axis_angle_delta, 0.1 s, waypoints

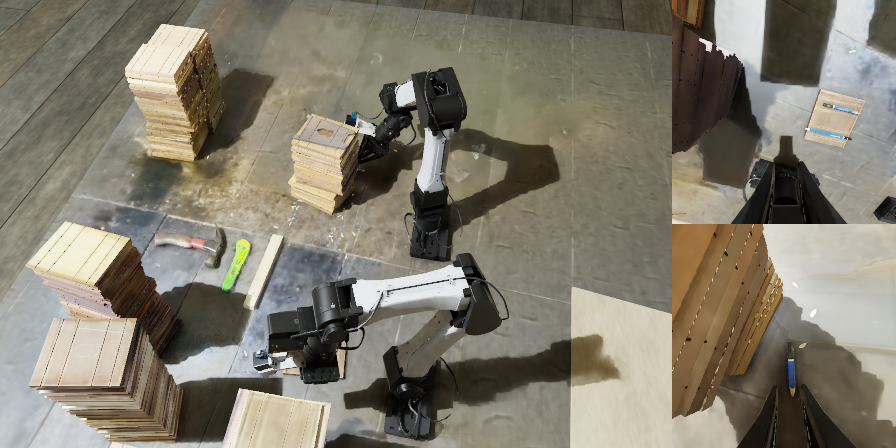R 214 -421 55, 57 22 -79, 13 -97 -18, 24. L 188 301 189, 16 5 -99, 34 -94 0, 23. Camera 55 705 1193, 13 -60 -79, -98 -20 0

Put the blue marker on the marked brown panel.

right position: 0.5 0.1 0.4; rotation: 0.04 -1.00 0.05 3.2; gripper: 2.4
left position: 0.0 0.0 0.0; rotation: 0.34 0.05 -0.94 0.8; gripper: 2.4
